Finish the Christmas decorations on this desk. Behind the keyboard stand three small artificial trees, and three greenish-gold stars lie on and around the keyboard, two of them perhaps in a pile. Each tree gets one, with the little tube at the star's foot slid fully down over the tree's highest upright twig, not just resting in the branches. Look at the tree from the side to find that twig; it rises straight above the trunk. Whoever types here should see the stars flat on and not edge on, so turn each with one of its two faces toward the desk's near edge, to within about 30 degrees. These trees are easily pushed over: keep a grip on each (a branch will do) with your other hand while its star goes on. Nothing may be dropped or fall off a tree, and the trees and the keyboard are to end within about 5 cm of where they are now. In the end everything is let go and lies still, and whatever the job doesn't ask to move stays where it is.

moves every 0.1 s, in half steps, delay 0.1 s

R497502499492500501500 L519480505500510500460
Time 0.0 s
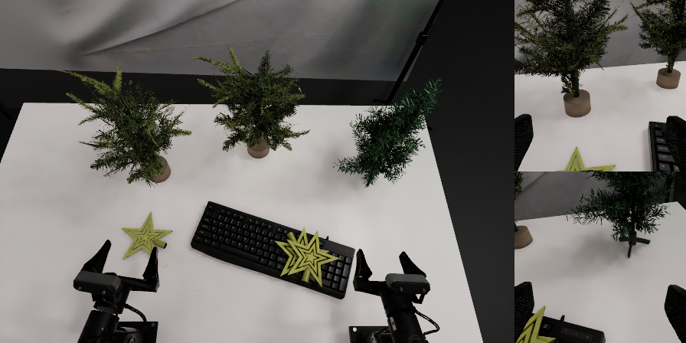C563 R575701300496531595599514499100 L431693301512517598599504487100

R495506498482498503500 L537460511497518499460
R491506499474498506500 L554440521499524498460
R491504499473498507500 L563426526500526496474
R489502500473498507500 L566424529502526495486
R492500501480498504500 L548444521502518495500
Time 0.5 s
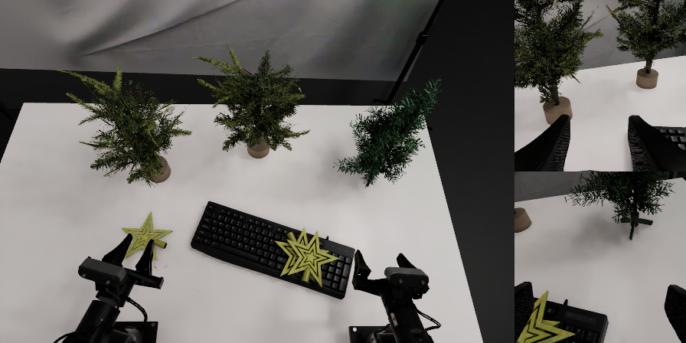C563 R574703299495545589599517498100 L439686304524521595597504474042

R492502501480498504500 L549450525500516496500
R490504502478498505500 L556450531498516494500
R487506501474498506500 L565444538498520494500
R492502501481500506500 L550452527501514493500
R490502502481500506500 L550456531501512491500
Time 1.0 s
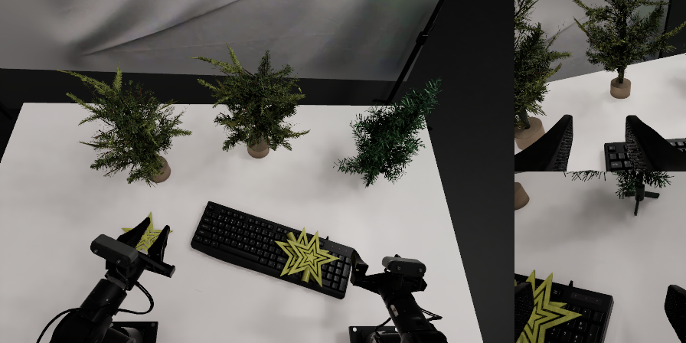C563 R572704299492558581598519496100 L450677310537523590592503462039

R487504501476500505500 L556458537499512492500
R486504502473498507500 L568452545499514492500
R490502502480500504500 L550460533501510491500
R490504502481498501500 L552462537501508491500
R488506503477500503500 L558464541499508492500
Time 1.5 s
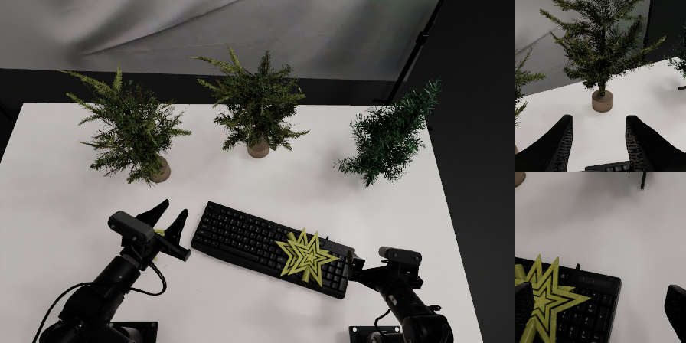C563 R570706299489570571597523493100 L460670317544523587589501454039

R486506503473500502500 L568460550499510492500
R493504503481500501500 L552466537501506491500
R491504504481500501500 L552468537503506490500
R486508503477498501500 L559470543501506491500
R483508505473500502500 L569462552503506490500
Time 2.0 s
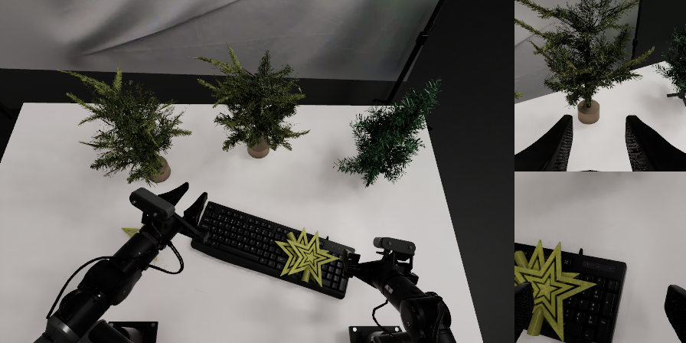C563 R567707299487580559597523490100 L470666325549524584586498450039

R486506503479500502500 L553466539503504492500
R484506502479500502500 L553470539506502493500
R480508504476500504500 L559468543506502493500
R476510504471500503500 L567464552508502493500
R482506503480502504500 L551470540506502493500
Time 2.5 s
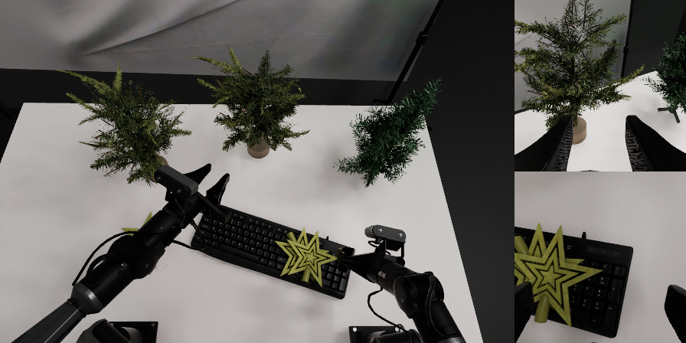C563 R564709299486588544597522487100 L482662335553522582585496447039

R479508502479502502500 L549470540508502493500
R475510502476502504500 L555468544508502493500
R469512504471500503500 L567462552512502493500
R477508503479500502500 L550468538510502494500
R468512502473500502500 L528478521507500495500
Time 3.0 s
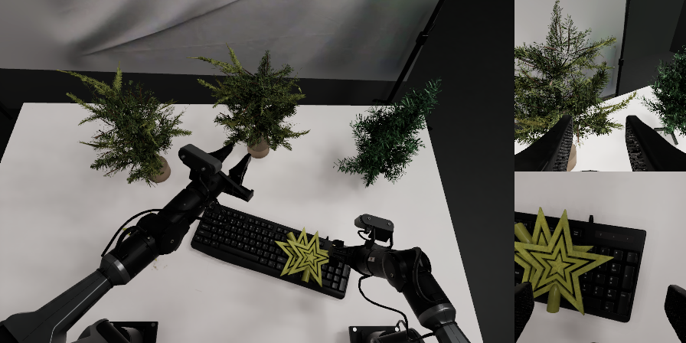C563 R560712299485594529596521482100 L493658344554518582584496446039

R456520503464502502500 L511486506
R441522503458502502500 L507488501
R440524501460504501500 L507490501
R452520498468502500500 L507490501
R460516497476502499500 L505490502
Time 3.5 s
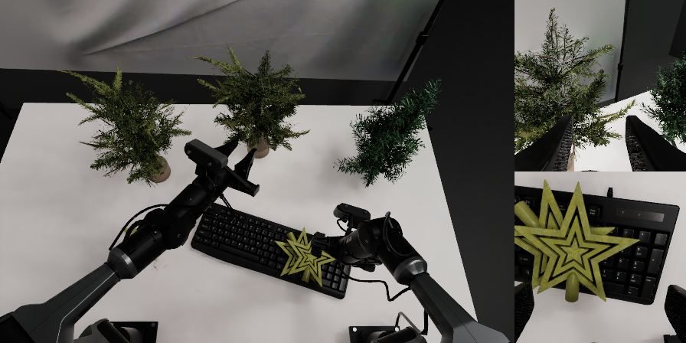C563 R550716300484599505596517477100 L495657346554516582584495446039

R464514496480502499500 L503494501
R468510496482502499500
R474508495485502500500
R480508498487502501500
R481506497489502500500
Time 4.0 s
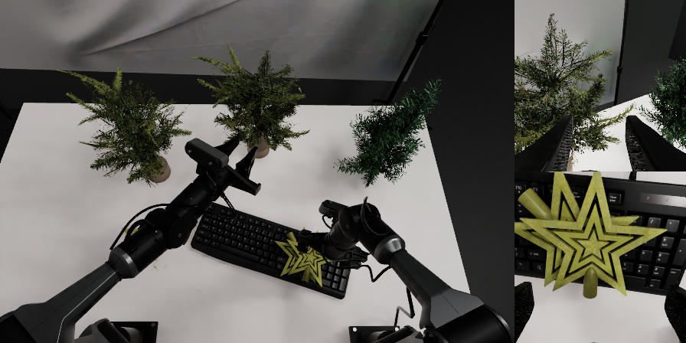C563 R543719300484599494596514474100 L496656346555515583584495446039

R481506497489500500500
R481506497489500500500
R483506496489500500500
R490502496493502499500
R494500496
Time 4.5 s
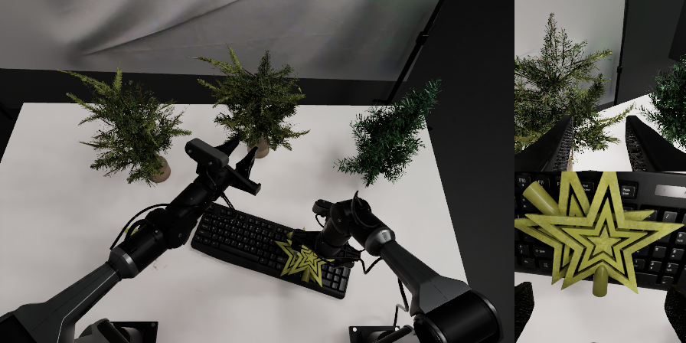C563 R540720300484598489596513473100 L496656346555515583584495446039

hold
hold
hold
hold
hold
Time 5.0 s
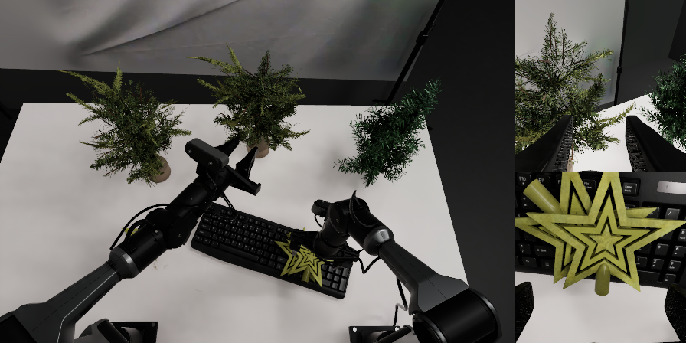C563 R539720300484598488595512472100 L496656346555515583584495446039

hold
hold
hold
R500514500
R500528500
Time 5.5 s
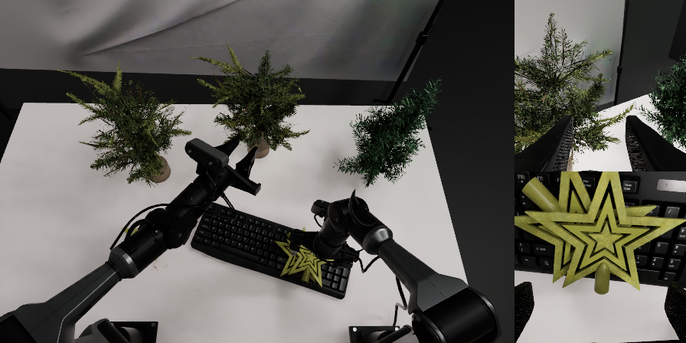C563 R539720300484598487595512472100 L496656346555515583584495446039

R498546501504502500500
R497556499
R499548498
R499540498504500500500
R499536498
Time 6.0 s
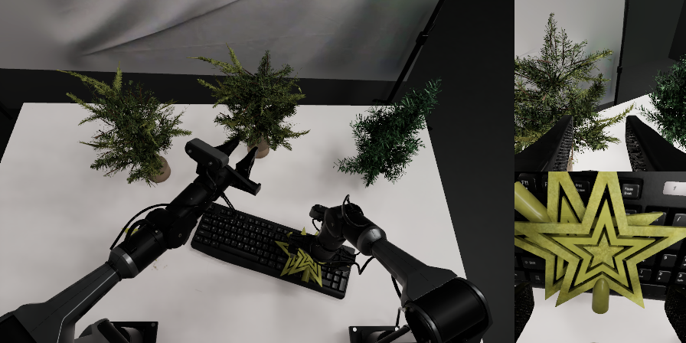C563 R539728300485598488595511471100 L496656346555515583584495446039

R499528498
R501526497
R500524496
R500524496
R500524496
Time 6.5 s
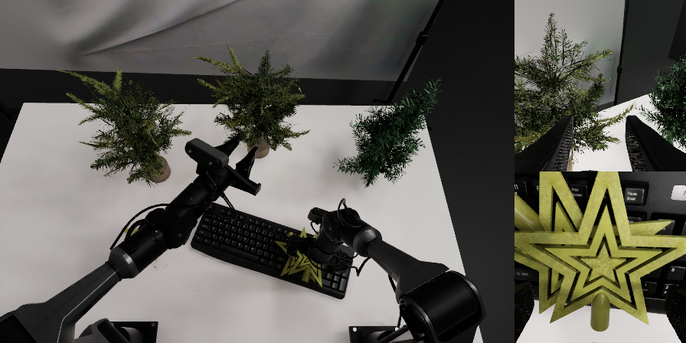C563 R539732300485598489595512471100 L496656346555515583584495446039

R502522495
R501524493
R501518493
R502514495
R502508495
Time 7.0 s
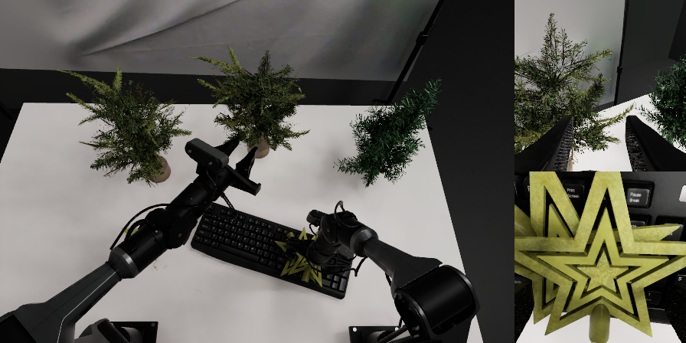C563 R538735299485598489595512471100 L496656346555515583584495446039

R502506495
R502506495
R502506495
R503504497
R502504499
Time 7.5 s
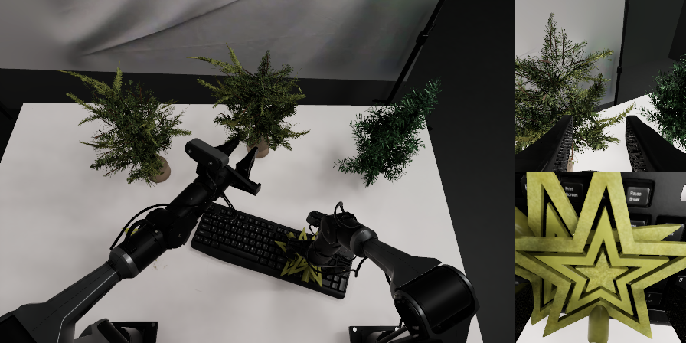C563 R539736299485598490595512471100 L496656346555515583584495446039

R502502499
hold
hold
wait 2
R501502502
R501502502500502500460
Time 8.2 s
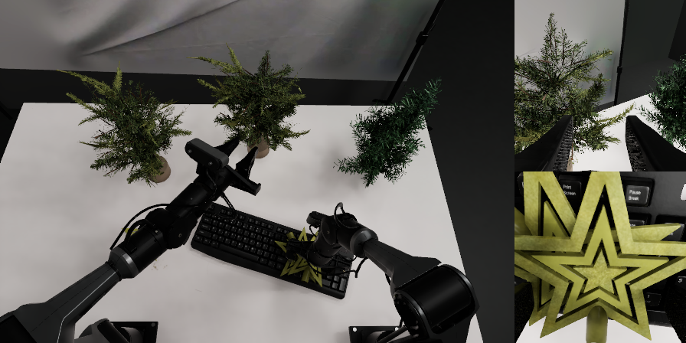C563 R539736299485598489595512472100 L496656346555515583584495446039

R501500502500502500460
R501500502500502500460
R501500502500502500460
R501500502500502500460
R501500502500502500460
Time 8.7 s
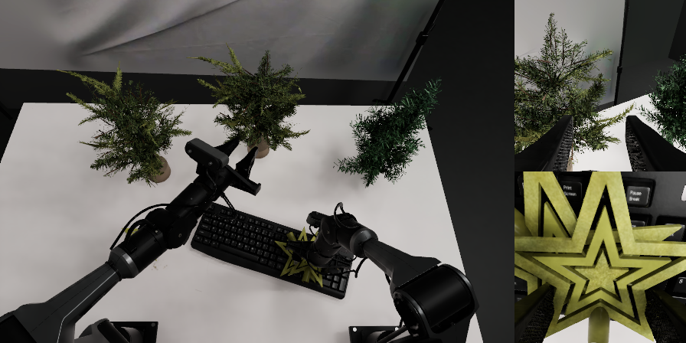C563 R539737299485598490595512472068 L496656346555515583584495446039

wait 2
R499484503
R499468503
R494446511503500503490
R491426519506498504490
R482424540514498507490
R474428554519498509490
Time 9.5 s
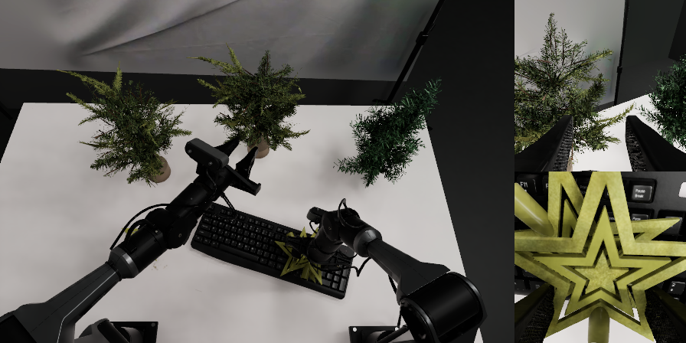C563 R537730300483598491595514471068 L496656346555515583584495446039

R470434564523496510490
R477450550518496508490
R478448552521496509490
R479444559523496510490
R472434570529494512490
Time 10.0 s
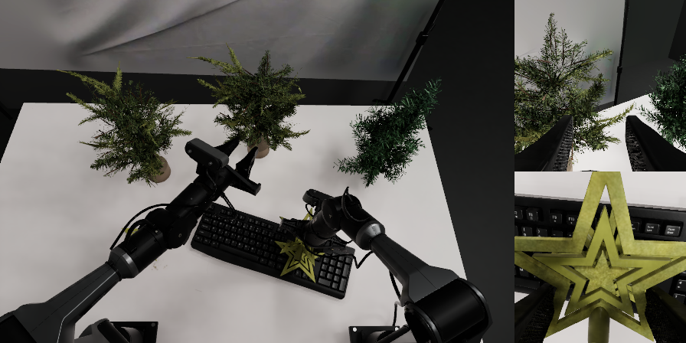C563 R532721311477597502593523473068 L496656346555515583584495446039

R479446554523494510490
R482440555525492509490
R484432561529492508490
R483420570534492510490
R488432555529492508490
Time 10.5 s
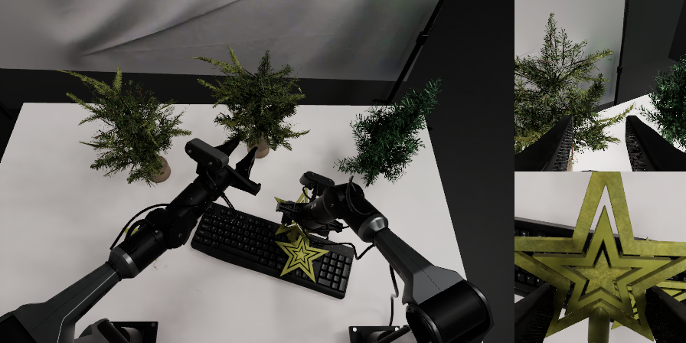C563 R528712321471595514593532479068 L496656346555515583584495446039

R495428552530492505490
R500420554532492504490
R504408561536490503490
R503424549531492502490
R511424543532490498490
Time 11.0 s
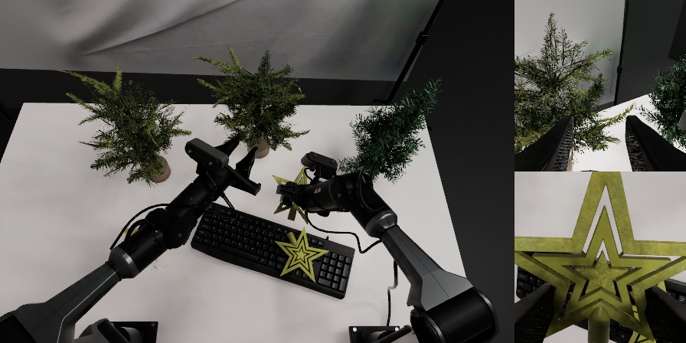C563 R527700332466590528592538489068 L496656346555515583584495446039

R519418542533490497490
R526404548537490496490
R520420537531492496490
R526422532529492492490
R536420530530492490490
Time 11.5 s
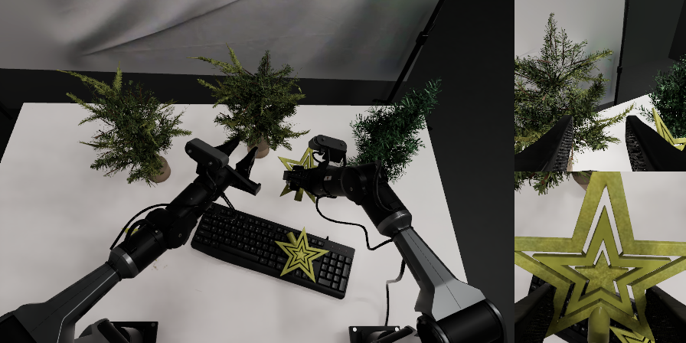C563 R530688339466584541593538499068 L496656346555515583584495446039

R548408532534492488490
R538422523529494490490
R543426519527496487490
R550426516525496483490
R561416518529496482490
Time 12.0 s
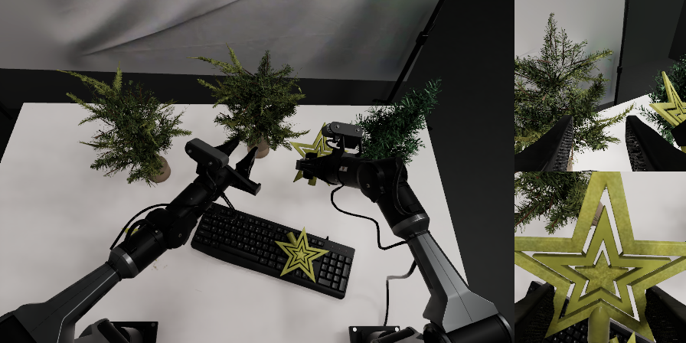C563 R538677345470579553595531507068 L496656346555515583584495446039

R551428514524496486490
R554432510522498485490 L514510503497502499500
R562432509520500481490 L528520506496502500500
R574426511523502478490 L540526507493504499500
R557436507519500483490 L530518505
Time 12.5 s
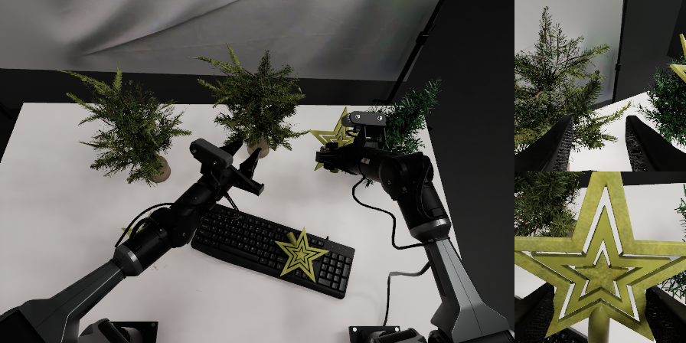C563 R549667348477575562597521511068 L498658346555516582583494445039

R559438506517502482490 L539526506495502498500
R567438505517504482490 L551536507492504497500
R578434507518506480490 L564546508490504497500
R562444503515506483490 L548536506493504499500
R564446504513506484490 L547536504493502499500
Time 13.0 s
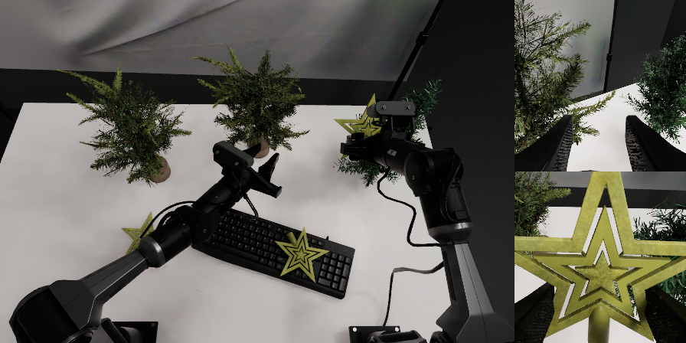C563 R562659351487572568599510508068 L508666348558521579581491443039

R571446505511508485490 L551538503493502499500
R584442509512512482490 L559546502491502499500
R565454506509508485490 L546536501494502500500
R536472504506504489490 L546540501494502500500
R515484500503500492490 L552544500496502500500
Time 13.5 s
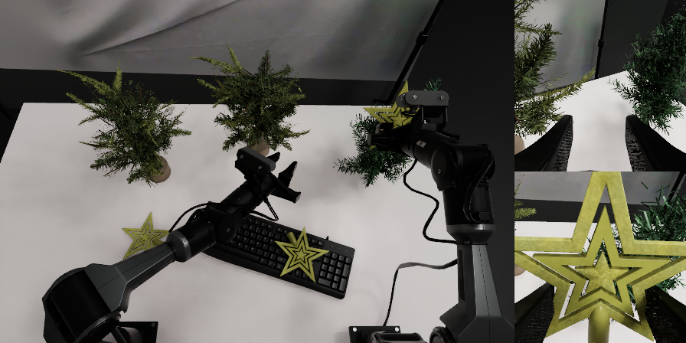C563 R576651352497569573600502502068 L519676348559526576580487442039

R506486500502500495490 L560552499494502502500
R504486500 L542538498
R504484500 L542540496496502502500
R504484500505498496490 L546542496498502501500
R503486501 L557550496499504503500
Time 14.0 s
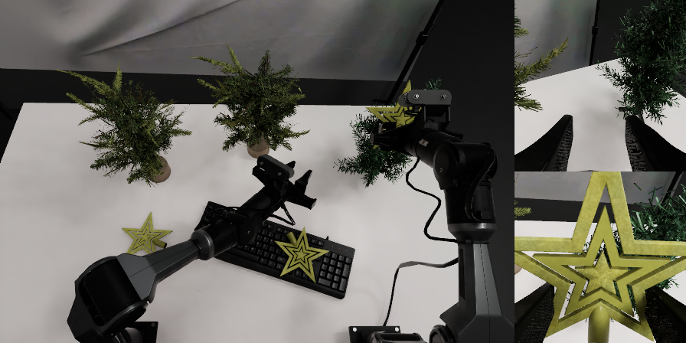C563 R577651352498569573600500502068 L529686348560530574580487441039

R502492499 L543540495
R502492499 L543540495498502501500
R502494499 L548544495499500503500
R502494499 L556550494
R500494500 L541540494499502503500
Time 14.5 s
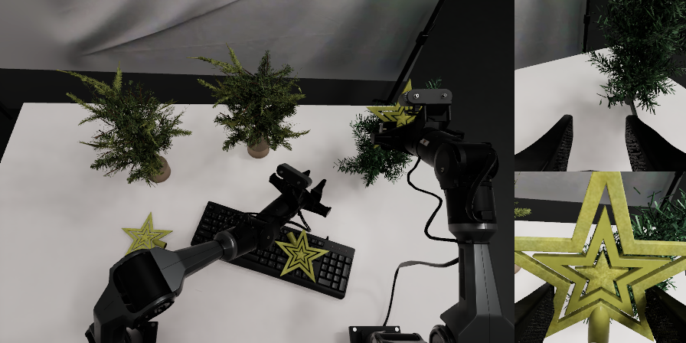C563 R577650352499569573600499503068 L540697346561533572579488439039

R500494500 L542538496503502501500
R500494500 L549542497505502502500
L559548495508502503500
L545536493505502502500
L546534496507502501500
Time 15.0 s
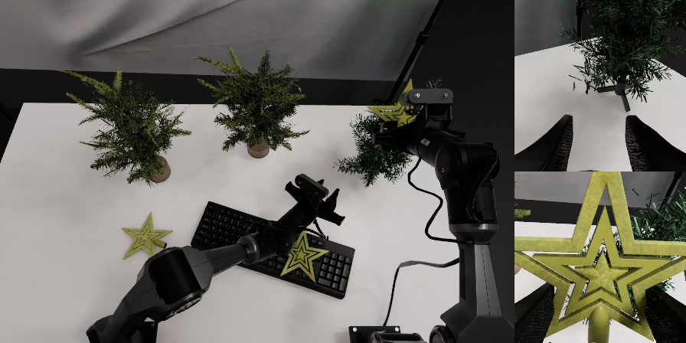C563 R577649352499568573600499503068 L550708345561534572578491438039

L552532500511502500500
L557534502513502499500
L548532500511502500500
L541520500512500497500
L536508504515500494500
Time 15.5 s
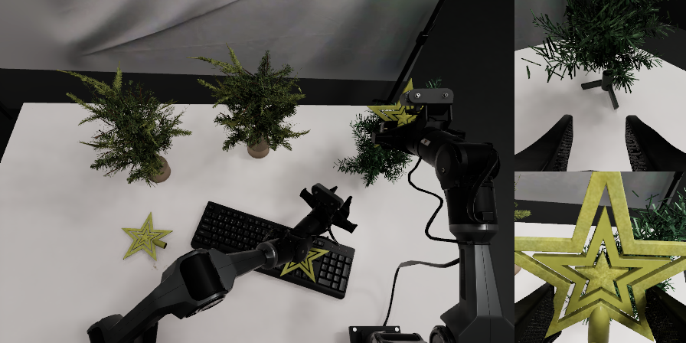C563 R577649352499568573600499503068 L561717345562530572577495436039

L533500506515500494500
L528496506512500493500
L525496503511500495500
L522494502511502495500
L520494501512502497500
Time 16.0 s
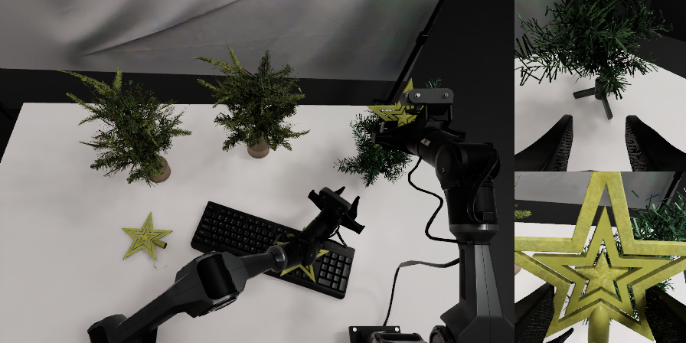C563 R577649352499568573600499503068 L567719346563522575577497436039

L518496501510502498500
L520494501510502498500
L517492499508502499500
L510492498506502500500
L506492498
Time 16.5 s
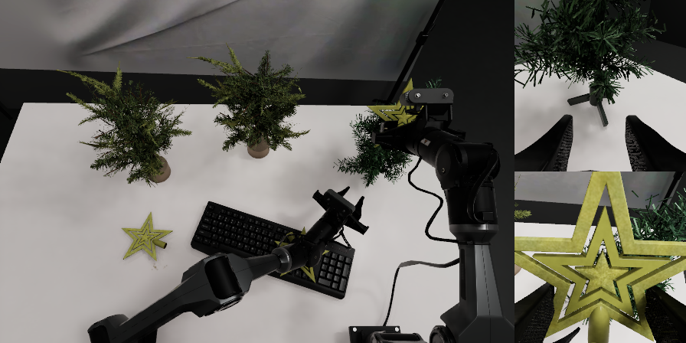C563 R577649352499568573600499503068 L570720346563518575577499436039

L502490499
L502490499
L502490499
L502492499
L502492499
L502494499
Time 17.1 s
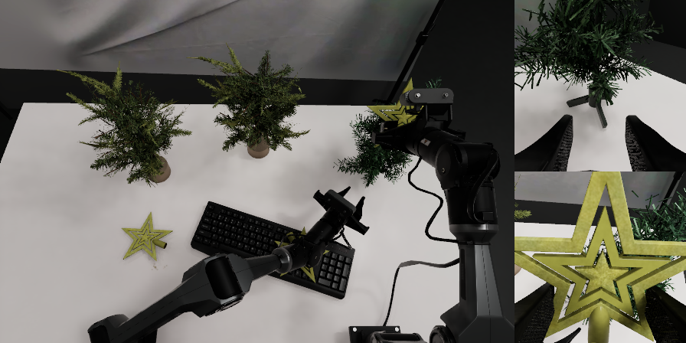C563 R577649352499568573600499503068 L570720346563517575576500436039

L502496499
L500496500
L500496500
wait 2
L506498508
L509498518
L517502530
L520518537
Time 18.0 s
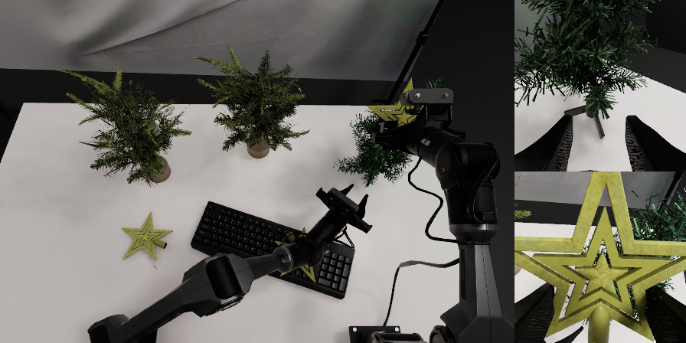C563 R577649352499568573600499503068 L572716347565514575576500435039

L510528530493498505500
L507532534493496505500
L508530531493498503500
L510528530494498502500
L505528524493498503500
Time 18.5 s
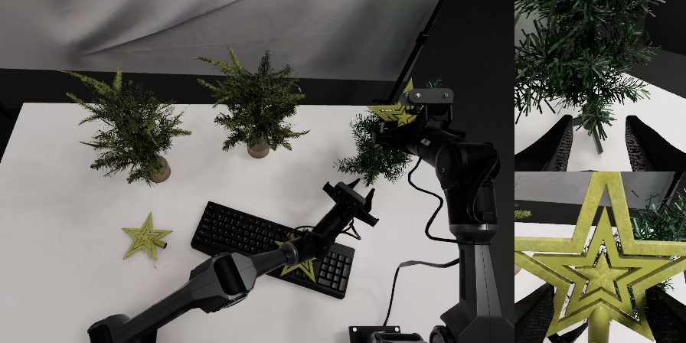C563 R577649352499568573600499503068 L577717352564514575576500435039

L503526523493498505500
L502526521493500503500
L504524520494500502500
L505524522
L505526522494500502500
